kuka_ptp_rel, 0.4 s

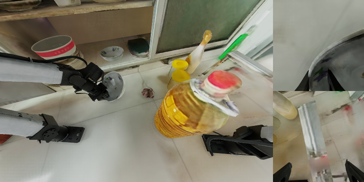R joints -41 90 111 -88 -16 -36, 271 -573 324, 48 -4 -88, -3 -100 3, 92. L joints -34 87 41 -30 3 -84, 224 237 26, 18 -18 -97, 74 -62 25, 28. Camera -20 6 459, 56 6 -82, 6 -100 -3

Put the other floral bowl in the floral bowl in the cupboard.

L: PTP_REL {A1 0.31, A2 -4.90, A3 -3.47, A4 0.27, A5 0.16, A6 0.45}
L: GRIP(14.7)
